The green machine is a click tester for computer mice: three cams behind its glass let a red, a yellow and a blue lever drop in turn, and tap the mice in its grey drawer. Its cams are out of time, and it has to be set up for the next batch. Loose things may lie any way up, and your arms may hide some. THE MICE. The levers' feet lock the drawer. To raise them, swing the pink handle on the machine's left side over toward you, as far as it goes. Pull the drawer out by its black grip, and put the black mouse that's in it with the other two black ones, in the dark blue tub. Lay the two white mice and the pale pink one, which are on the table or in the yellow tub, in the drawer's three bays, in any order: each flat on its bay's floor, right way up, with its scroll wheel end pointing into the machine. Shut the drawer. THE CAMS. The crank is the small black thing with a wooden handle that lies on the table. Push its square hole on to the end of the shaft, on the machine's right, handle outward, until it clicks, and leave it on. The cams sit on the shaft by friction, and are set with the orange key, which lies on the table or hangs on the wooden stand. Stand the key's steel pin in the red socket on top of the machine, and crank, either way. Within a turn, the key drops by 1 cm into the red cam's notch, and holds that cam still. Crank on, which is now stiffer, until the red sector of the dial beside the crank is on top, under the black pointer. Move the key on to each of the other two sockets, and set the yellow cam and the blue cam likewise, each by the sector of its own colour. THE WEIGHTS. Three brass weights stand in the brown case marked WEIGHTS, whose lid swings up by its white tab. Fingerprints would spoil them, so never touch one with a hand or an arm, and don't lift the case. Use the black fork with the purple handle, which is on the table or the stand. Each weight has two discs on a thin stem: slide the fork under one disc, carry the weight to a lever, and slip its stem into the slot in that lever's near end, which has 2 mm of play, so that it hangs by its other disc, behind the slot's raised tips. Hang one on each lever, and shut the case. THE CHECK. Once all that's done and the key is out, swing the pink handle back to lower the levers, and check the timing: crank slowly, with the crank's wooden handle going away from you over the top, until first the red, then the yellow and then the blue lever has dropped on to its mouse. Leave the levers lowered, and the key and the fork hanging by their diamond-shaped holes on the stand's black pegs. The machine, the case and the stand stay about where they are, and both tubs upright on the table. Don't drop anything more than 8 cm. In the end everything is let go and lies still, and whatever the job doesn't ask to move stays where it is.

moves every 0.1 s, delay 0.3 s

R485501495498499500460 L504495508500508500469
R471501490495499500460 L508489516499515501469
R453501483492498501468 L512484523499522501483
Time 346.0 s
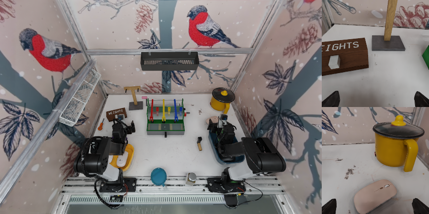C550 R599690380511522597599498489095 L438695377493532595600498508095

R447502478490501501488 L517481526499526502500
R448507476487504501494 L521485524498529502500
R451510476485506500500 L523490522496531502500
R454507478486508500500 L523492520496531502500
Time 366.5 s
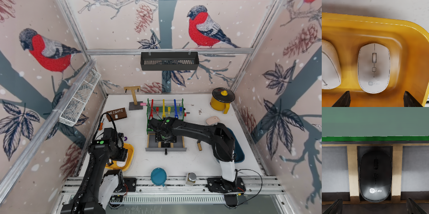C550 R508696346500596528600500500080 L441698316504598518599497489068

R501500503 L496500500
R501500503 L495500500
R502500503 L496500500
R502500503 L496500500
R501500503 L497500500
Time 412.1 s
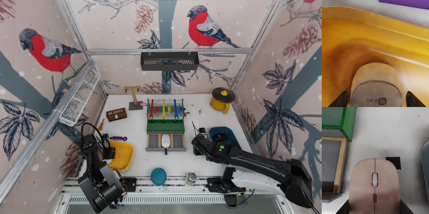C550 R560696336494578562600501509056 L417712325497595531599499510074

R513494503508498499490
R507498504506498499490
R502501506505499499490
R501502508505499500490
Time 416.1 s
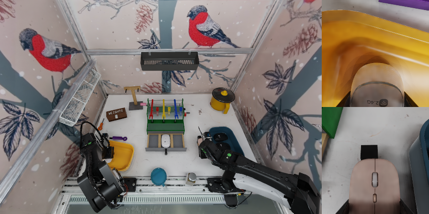C550 R568702336494574568599498510055 L416706325498595530600499510060

R496494503503499502490 L550455514493531499500
R496494503503499502490 L548459518493534499500
R496494503503499502490 L540469528494538500500
R497494504503500502490 L534477536496543501500
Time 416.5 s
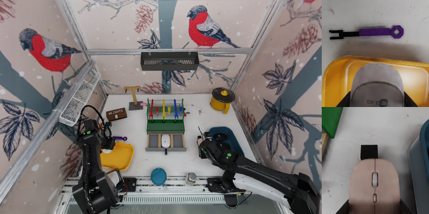C550 R568702336494574568599498510055 L427686334504595531598502482060

R497495504 L527489543498547500500
R497494504503500502490 L524495548499550499500
R497494504503499502490 L516506552502552497500
R497493504503499502490 L510514554503553496500
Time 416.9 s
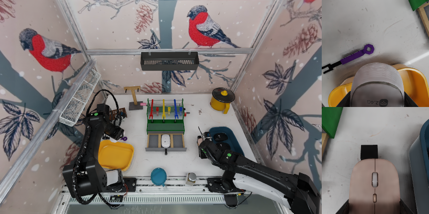C550 R568702336494574568599498510055 L438679347514597520582500443060

R497494504503499502490 L500525551504549495500
R496494503503499502490 L494532550505546494500
R496494503503499502490 L491537541505539494500
R496495503502499502490 L489539537506533494500
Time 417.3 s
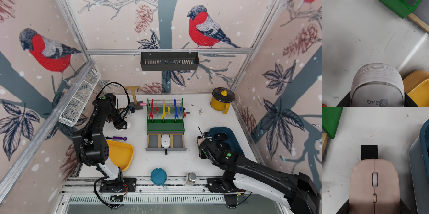C550 R568702336494574568599498510055 L440685366523597508546497411060

R497495504 L494536522505523495500
R497494504503499502490 L499533513505515496500
R496494504503499502490 L502526506505508496500
R496494504503499502490 L503524502503504496500
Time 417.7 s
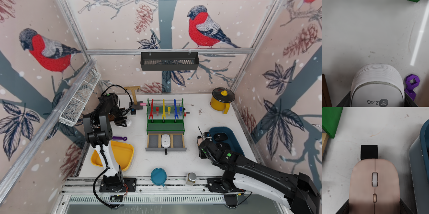C550 R568702336494574567599498511055 L436701378527596500514496401060

R496494503503499502490 L503523501502502496500
R496493503503499502490 L503522500501501496500
R496494504503499502490 L503515499501500497500
R497494504503500502490 L503508499501500497500
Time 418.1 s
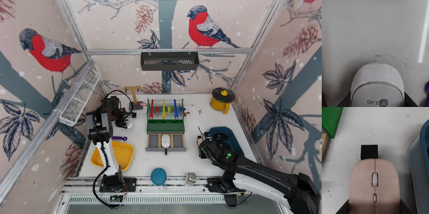C550 R568702336494574567599498511055 L436709379528596501508499400060

R497494504503500502490 L502502499500500497500
R497493504503499502490 L503500498499500496500
R497493504503499502490 L503500497499500496500
R496494504503499502490 L503500496499500496500
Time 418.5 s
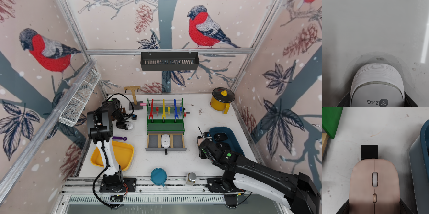C550 R568702336494574567599498511055 L436713380527596503508501400060

R496494503503499502490 L503499497499500496500
R496494503503499502490 L503499496499500496500
R497494504503499502490 L503499496499500496500
R497494504503500502490 L503499496499500496500
R497494504503499502490 L503499496499500496500
R496494503503499502490 L503499496499500496500
R497494503503499502490 L503500496499500497500
R496494503503499502490 L502500496
R497495504 L502500496
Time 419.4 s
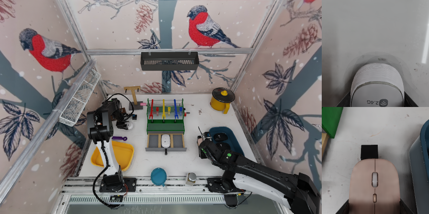C550 R568702336494574567599498511055 L436713380529596503507501400060

R497495504503500502490 L501500496
R497494504 L501500496
R496494503503499502490 L501500497
R497493504503499502490 L501500497
